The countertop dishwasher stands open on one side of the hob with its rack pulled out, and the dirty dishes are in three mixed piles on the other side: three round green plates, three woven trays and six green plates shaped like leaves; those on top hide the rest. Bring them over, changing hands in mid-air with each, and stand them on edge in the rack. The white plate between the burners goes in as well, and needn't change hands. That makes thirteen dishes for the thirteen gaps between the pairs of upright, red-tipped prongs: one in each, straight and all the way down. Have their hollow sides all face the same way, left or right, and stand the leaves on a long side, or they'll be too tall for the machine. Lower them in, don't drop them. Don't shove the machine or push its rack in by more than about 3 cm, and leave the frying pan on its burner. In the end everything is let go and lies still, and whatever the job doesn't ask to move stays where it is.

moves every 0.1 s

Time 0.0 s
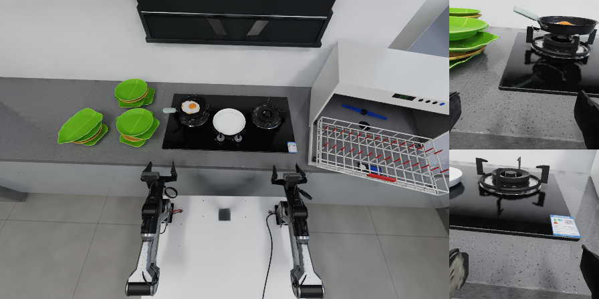C561 R573704342500519598600497501100 L428701346500515599600500500100

R499494501492500500460 L501497501492500500460
R499488502484500500460 L501493502484500500460
R498483504479499500460 L502487503478500500460
R498481505477499499460 L502478504478500500460
R498484507476500499472 L502478505478500500472
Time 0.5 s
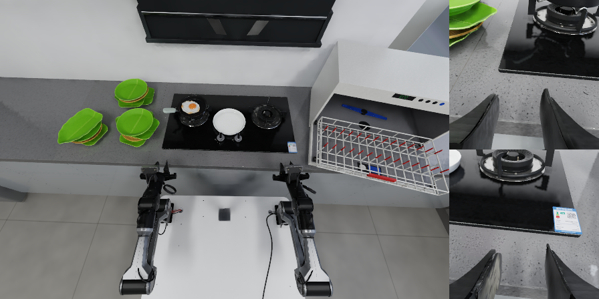C561 R573699343499541591600498502033 L428702346500540592600500500032

R499485508476500499489 L502479506477500500489
R499488509475500499500 L502480507477501500500
R498490510475500500500 L502481508477501500500
R495491513476501503500 L500482510479498497500
R492491515477502506500 L499481512481494493500
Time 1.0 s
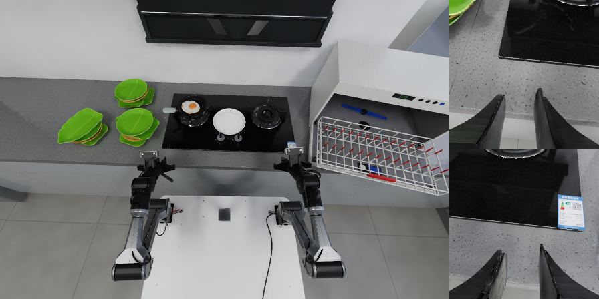C561 R572694348498568573600500503027 L428697348500568574600499501026

R486490521480504511500 L498482512488492492500
R482490524482505514500 L499484510494491492500
R485493517488504511500 L499488506498494495500
R485495514490504510500 L499493502499497497500
R486497512491503509500 L500496500499500499500
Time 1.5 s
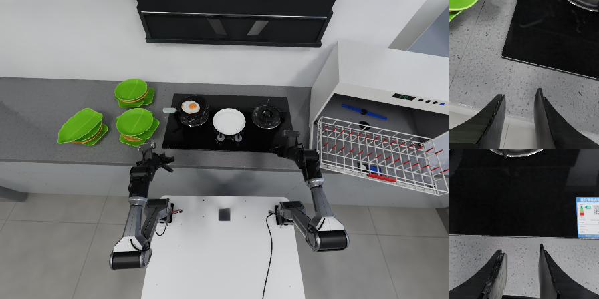C561 R567691358491580559599514496027 L428695351499574568599491511026

R485496512492503509500 L500497499498501500500
R487496509493503508500 L501498498
R488497505493502507500 L501498498
R490497503494502506500 L501497499
R491498501495501505500 L501497499
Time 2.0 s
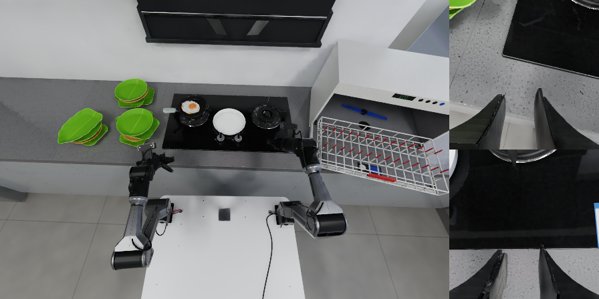C561 R563691365486583554597522491027 L427696350499574567599492511026

R493498498496501504500 L501497499
R495498495497500503500 L501497499
R496497493 L501497499
R498499491498500501500 L502497499
R500502490497500500500 L502497499
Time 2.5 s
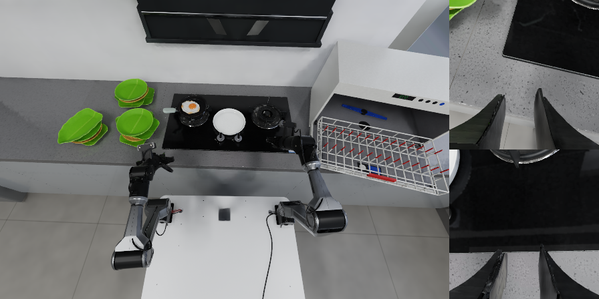C561 R562691366485584553597524490027 L427696350499574567599492511026

R502504489496500499500 L501497499
R502504489497500499500 L501497499
R502504489497500499500 L501497499
R501503490497500500500 L502496499
R501501490 L501497499
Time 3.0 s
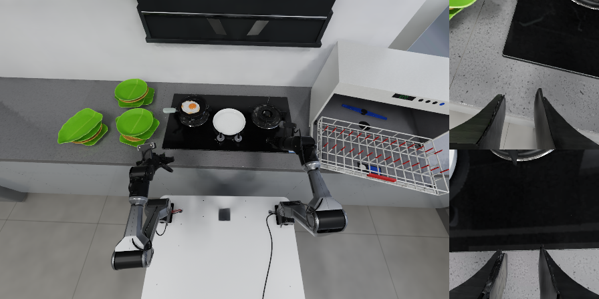C561 R562692366485584552597524489027 L427696350499574567599492511026

R500501491 L501497499
R500501491 L501496499
R500501490 L502496499
R500501490 L502497499
R500501490 L501496499
R500501491 L501496499
R500501490 L501496499
R500501492 L501497499
R500500492 L501496499
R500500492 L502496499
R500499493 L502496499
R500499493 L501497499
R500499493 L501497499
R500499493 L501496499
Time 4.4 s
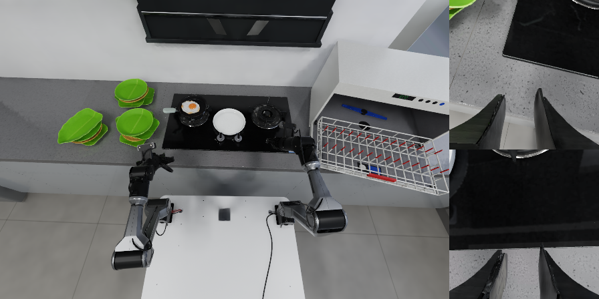C561 R562692365485585551597523489027 L427696350499574567599492511026

R500499493 L502496499
R500499494 L502496499
R500500496 L501496499
R500500498 L501496499
L501496499
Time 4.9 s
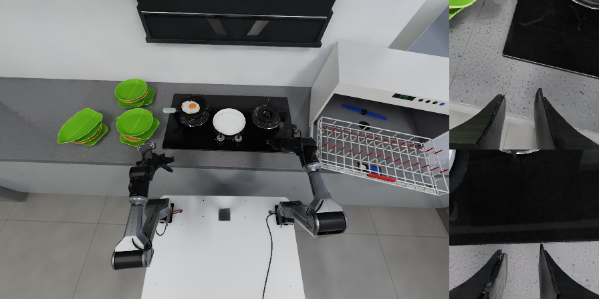C561 R562692363485585550597523489027 L427696350499574567599491511026

L502496499
L501496499
R491500511496502504500 L499493506500494495500
R482500521493504508500 L496490512501488490500
R475501530491506511500 L494487517502483486500
R471502533490506513500 L492482520504481485500
R469502533490506513500 L491481520505481485500
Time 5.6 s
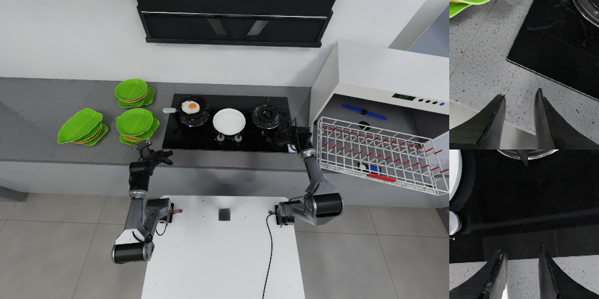C561 R556693373479588543593532479027 L425695355497575566593478529026

R468502532490506512500 L491481519505481485500
R467502530490506512500 L491482518505481484500
R468501529490507513500 L491482517505481484500
R481502518493506508500 L490482516506481484500
R495502508497504503500 L490481516506481485500
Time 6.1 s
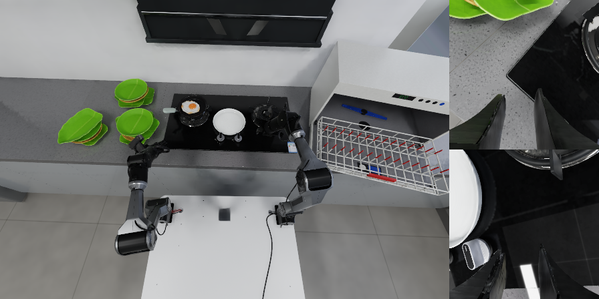C561 R546697385472590534585540466027 L422693361495575566576460552026

L489481515506481485500
R500496499 L489482514506481485500
R499496499 L488482513507481485500
R499496499 L489482512507481485500
R499496499 L489482511507481485500
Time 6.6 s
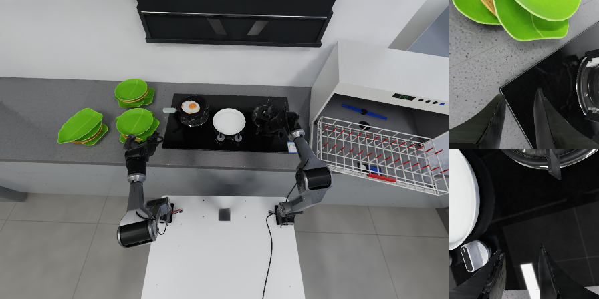C561 R546697385472590533585539465027 L417691366491574567549445568026

R499495499 L489482511507481485500
R499495499 L488482510508481485500
R499496499 L488482510508481485500
R499496499 L488482509508481485500
R499496499 L487482509508481485500
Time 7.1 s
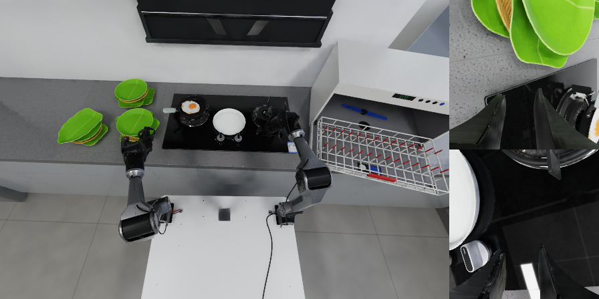C561 R546697385472590533585539465027 L412690369487573567516435574026

R499496499 L487482509508482485500
R500495499 L487482509509482485500
R500496499 L487483509509482485500
R500496499 L487484509509482485500
R499496499 L486485510509482485500
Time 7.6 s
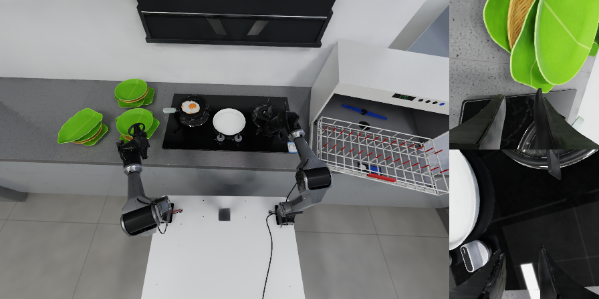C561 R546697385472590533585539465027 L406689372484572568482430569026

R499496499 L486485511510482485500
R499496499 L485490517510483486500
R499496499 L485495522510484488500
R499496499 L489496515506490492500
R499496499 L494494505503495496500
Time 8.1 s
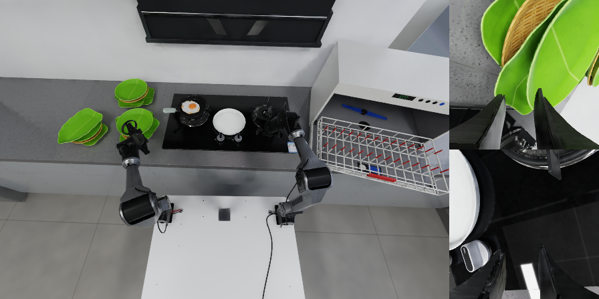C561 R546697385472590533585539465027 L400692378481571568457432559026

R500497499 L498490499
R500497499 L501487499
R496494499501499502500 L502487500
R491491498500498503500 L502487500
R481492508497500507500 L502487500
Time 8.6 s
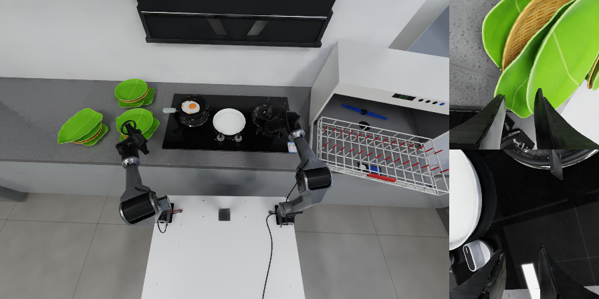C561 R545696385471590533585540465027 L399693378481571568455432558026

R474495518494503510500 L502487500
R478500515494504508500 L502487500
R479503514494505508500 L502487500
R479503513494504508500 L502488500
R479501515495504509500 L502490500
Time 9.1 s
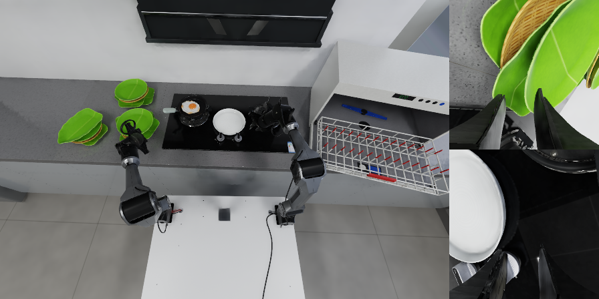C561 R538697393464588530578546458027 L399692378481571568455432558026

R484500509496503507500 L502491499
R486501506497502506500 L501491499
R487501504498501505500 L501491500
R487501504499501504500 L501491500
R488500504500501504500 L502491500
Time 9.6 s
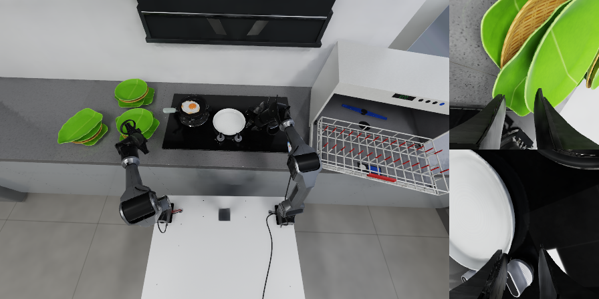C561 R534701396461588527575547453027 L399692378481571568455432558026

R489498505500501504500 L502491500
R490498505501501504500 L502491500
R490498505501501504500 L502491500
R490497505501501504500 L502491500
R492496503500501503500 L502491500
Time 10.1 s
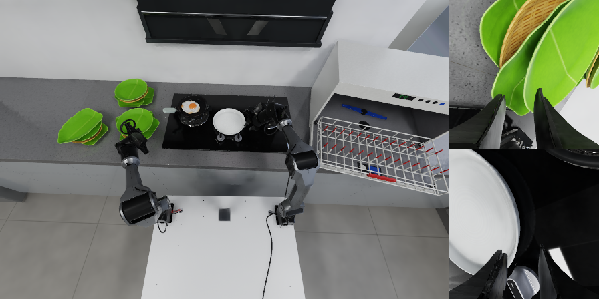C561 R531703397460588526573548452027 L399691378481571568455432558026

R494494502501501503500 L501493499
R495493501501500503500 L501495499
R496492500 L501498500
R496492500
R496492500
R496493500
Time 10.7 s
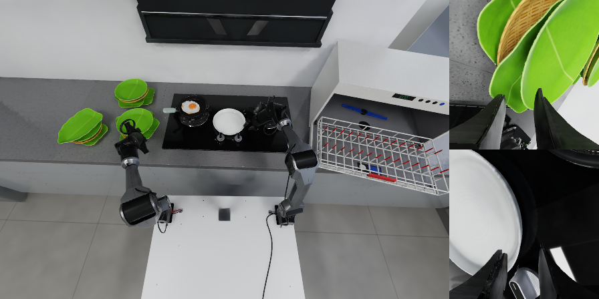C561 R531703398459587526573549452027 L399690378481570569455431558026

R496493499
R497494499
R498494499
R498494499
R498494499
R497495499
R497494499
R498495499
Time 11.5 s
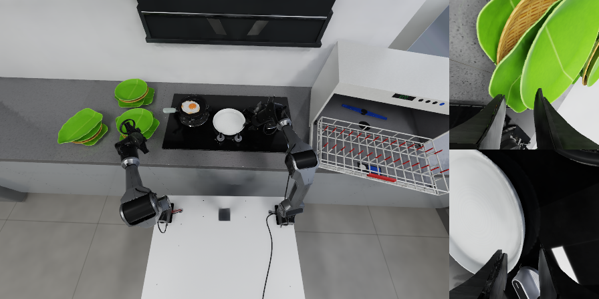C561 R530702398458587527572550452027 L399690378481570569456431557026

R499495499
R499495499
R498495499
R498495499
R498495499
R499496499
R499496499
R499496499
R499496499
R499496499
R499496499
R500497499
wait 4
R498511505501501498500 L492509509503499504500
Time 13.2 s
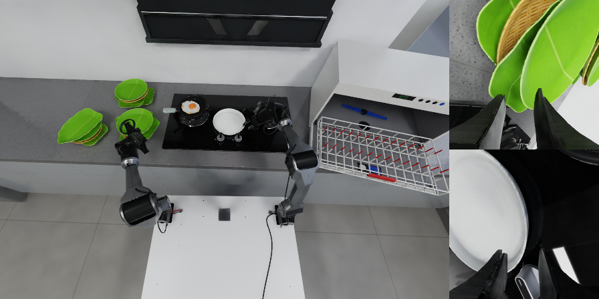C561 R530701398457586527572551452027 L399690378481569570456431557026

R496524511501501497500 L485518518505499507500
R497523511501501497500 L487519516504499506500
R498524509 L492521513501500503500
R498521506 L496517511
R497520506 L497517511
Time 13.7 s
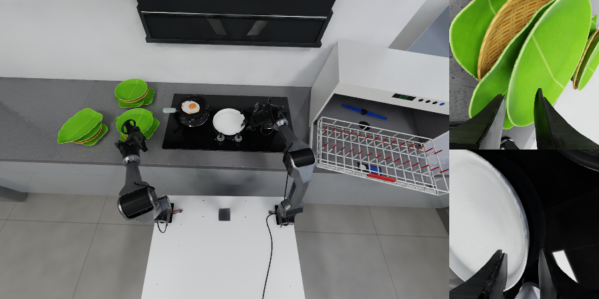C561 R528707401459586529572550453027 L395694384476564573460425552026

R496520506 L497517511
R496520506 L497517511
R496520506 L497516511
R498515504 L499512507
R499511502 L500508504
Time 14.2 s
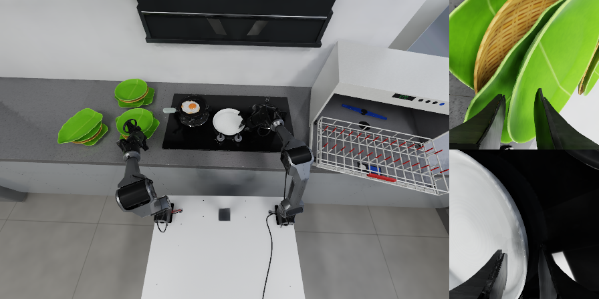C561 R526712403459587528573550453027 L394698387476564573459425553026

R501507501500501499473 L501505502499501500474
R501506501500501499473 L501505501499501500474
R502506501500501499487 L501505501499500500488
R502505501 L503509498498500499494
R502504502 L503509498498500498494
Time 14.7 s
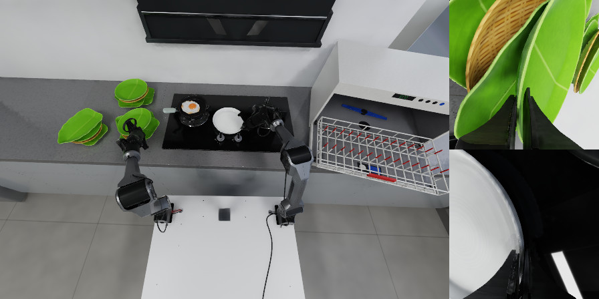C561 R526713403459587528573550453004 L393697388476563574460424551006

R502504502 L502510498498500499494
R502504501 L502506498
R502504501 L502502498
R502494499 L504496494499500500495
R504484498 L505489490501500502495
R505470495 L507479485504500504495
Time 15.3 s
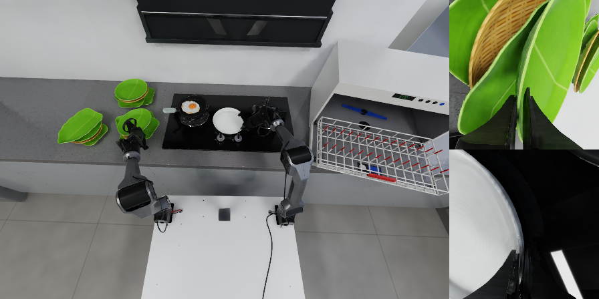C561 R526712402460587527573549452003 L394695387475563574461424551006

R506457493 L508471482507501506495
R505449492 L508467481509501507495
R506448492 L508467481509500507495
R505464495 L505479487506500506495
R504480498 L502490494503500503495
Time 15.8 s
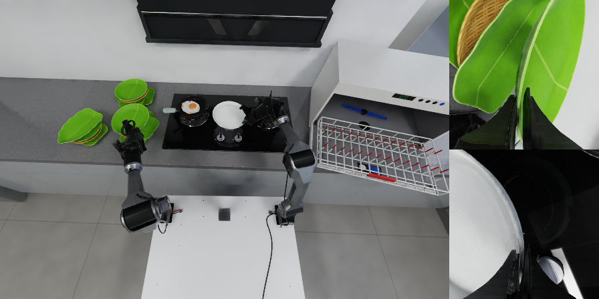C561 R526695399459587527573549453003 L396683380471553580467416543006

R503496500500501499498 L501499498
R502503501499501499498
R501505501
R501507501498501499498
R500510500
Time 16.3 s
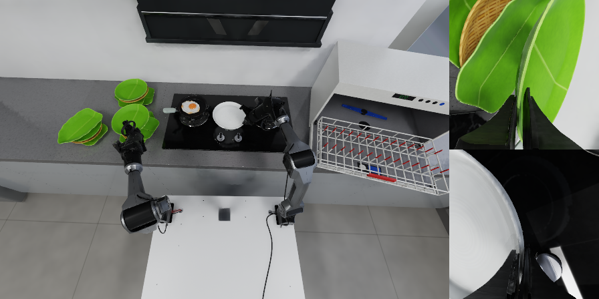C561 R526696398460588526574548452003 L397683380471553580467416544006

R500510500498501499498
R501508501 L499498501
R501505502 L499498502
R501504502 L499498502
R501503502 L499498501
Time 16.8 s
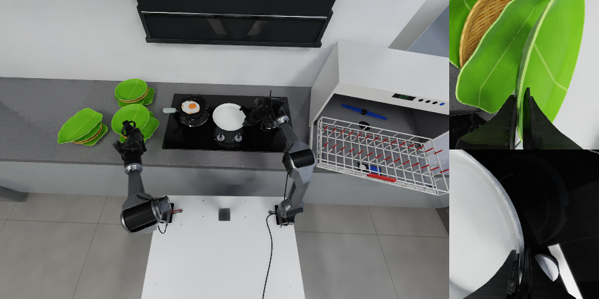C561 R527697398460588524574547452003 L397683380471553580468416544006

R501503503
R501502503
R501502503
R501502503
R501502503
R501502503
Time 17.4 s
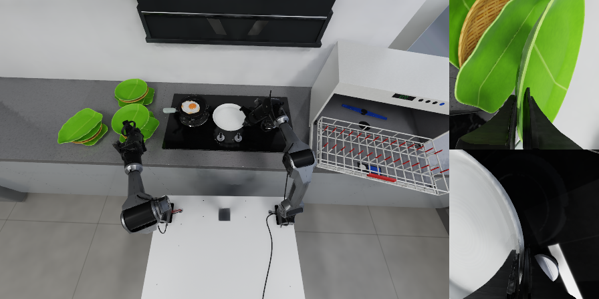C561 R527697398460589524574546451003 L397683380471552580468416543006

R501502502
R501501502
R501501502
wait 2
R508489497503499499498
R516477494507498498498
R522467490509497497498
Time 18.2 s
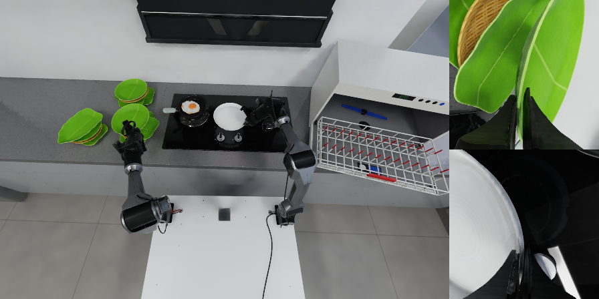C561 R528694397461588527575547453003 L397683380471552580468416543006

R527462488511496496498
R529464487511497495498
R530467486510497495498
R531469487510498494498
R532470488510499494498
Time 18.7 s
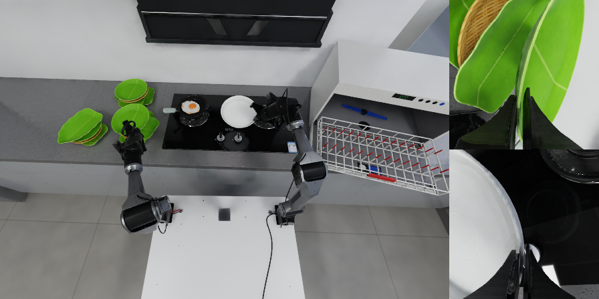C561 R539679392464585539579549463003 L397683380471552580468416543006

R533471488510499494498
R534472489511500494498
R534474489511501493498
R535475490511502492498
R536476491510502492498
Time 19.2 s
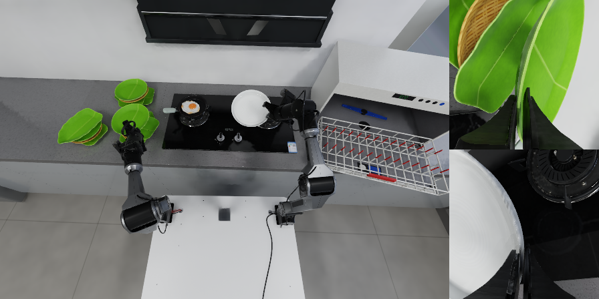C561 R552667386471581551583548471003 L397683380471552580468416543006

R536477492510503492498
R537478492510504492498
R537478493511505491498
R538478493510505490498
R538479494510506490498
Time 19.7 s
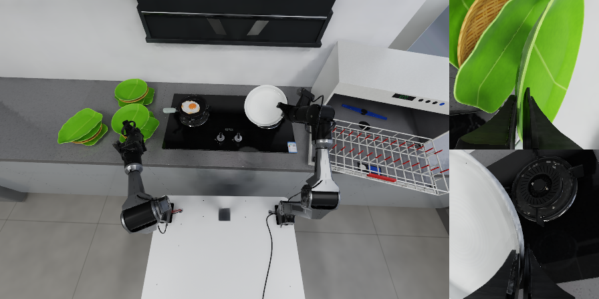C561 R566656381483575563586543473003 L397683380471552580468416543006

R540479494510507490498
R540478495510507490498
R541479495510508489498
R541479496510509488498
R542478496510510488498
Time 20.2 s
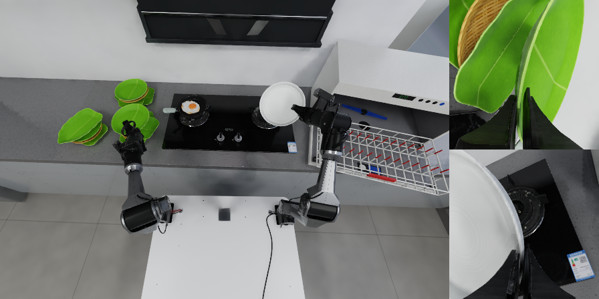C561 R580647374498569573589534470003 L397683380471552580468416543006

R543478497510510488498
R544476499510511487498
R545475499511511487498
R546474499510512486498
R547473498510512486498
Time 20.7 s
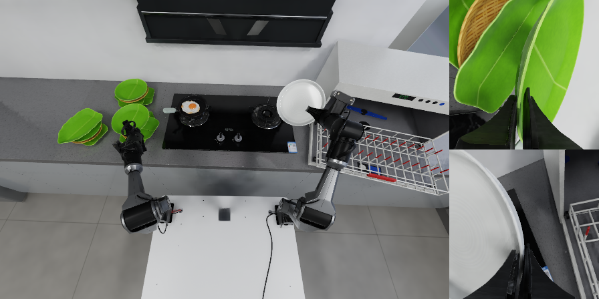C561 R595640368517561577589524461003 L397683380471552580468416543006

R547473498509513486498
R548473497509513485498
R549473497509513485498
R550472496508513484498
R550472496507514484498
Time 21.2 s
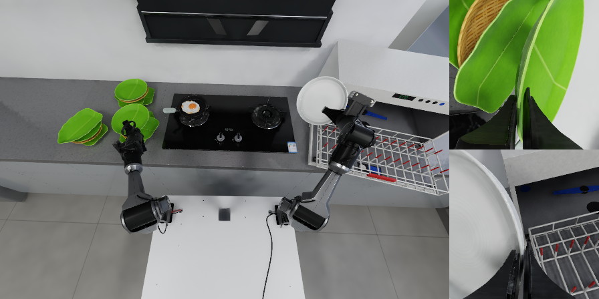C561 R610632362538551577586512450003 L397683380471552580468416543006

R550472495507514484498
R551473494506514485498
R553474494505514484498
R553475494504514484498
R555477494504514485498
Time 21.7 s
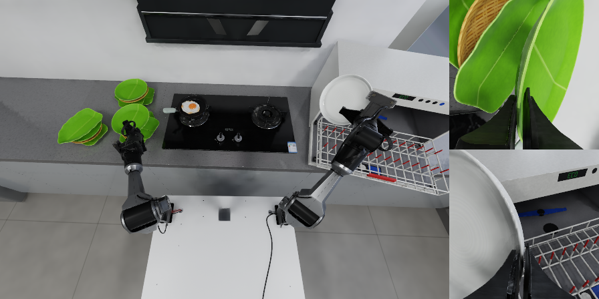C561 R625625356558541571578500437003 L397683380471552580468416543006

R556478494503514485498
R556477493502514485498
R556478493502514485498
R556479491501514485498
R556480490501513486498
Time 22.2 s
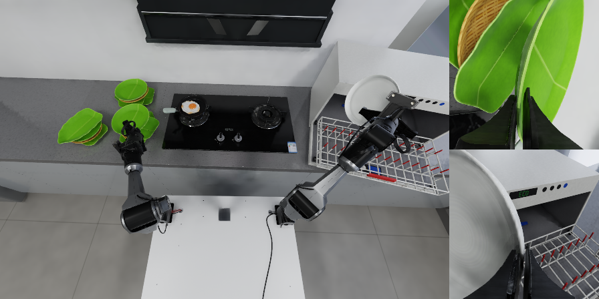C561 R642620350573533559566489425003 L397683380471552580468416543006

R556480489500513486498
R556481488500512486498
R555482487500512485498
R555483486499512486498
R554483486499512486498
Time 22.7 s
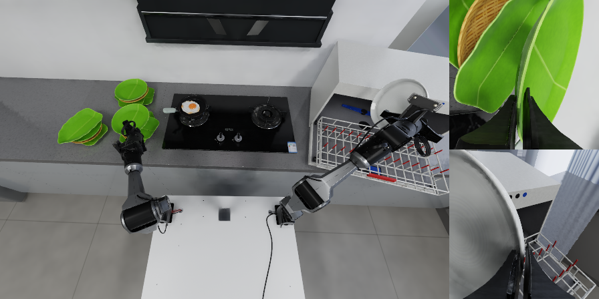C561 R660618343584528547553480418003 L397683380471552580468416543006

R554485485498511486498
R553486484498511486498
R552487483498510486498
R550487483498509487498
R536485487499507488498
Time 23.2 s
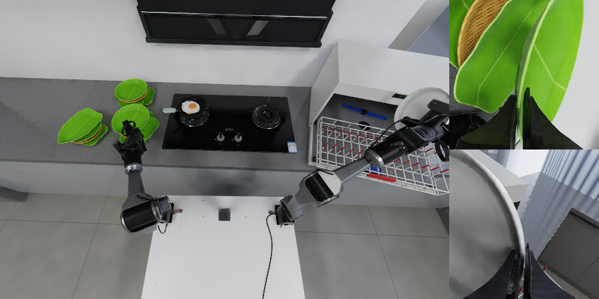C561 R678621337590524535542471414003 L397683380471552580468416543006

R532485488500506489498
R529484489500505489498
R529483488500505488498
R523483491500504489498
R520483492501504489498
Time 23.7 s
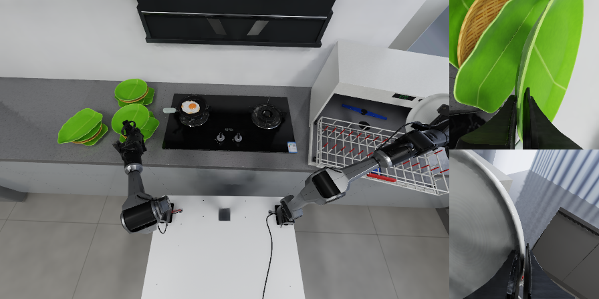C561 R687623333592523531537467413003 L397683380471552580468416543006

R517482493501504490498
R515481493501503490498
R511480494502503490498
R508479495502502490498
R506478496502502490498
